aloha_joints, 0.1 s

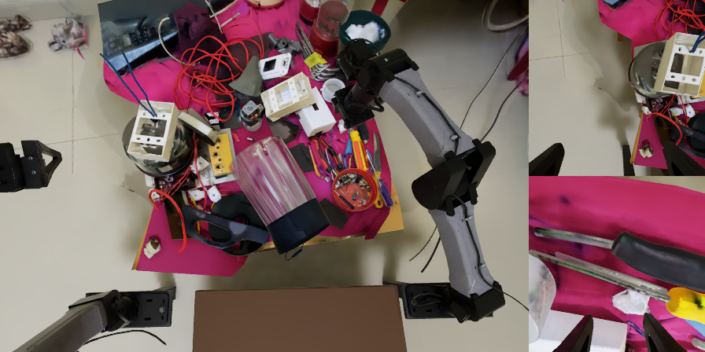R joints 24 154 151 -80 2 90, 488 -179 36, 11 2 -99, -91 -39 -11, 48. L joints 13 76 99 -83 6 11, 276 443 314, 50 3 -87, 2 -100 -2, 92. Camera 113 63 730, 29 -2 -96, -3 -100 1
[0.232, 1.326, 1.732, -1.449, 0.099, 0.192, 1.00, 0.417, 2.682, 2.636, -1.402, 0.028, 1.568, 0.52]

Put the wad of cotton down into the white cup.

[0.232, 1.326, 1.732, -1.449, 0.099, 0.192, 1.00, 0.410, 2.711, 2.629, -1.414, 0.008, 1.563, 0.51]
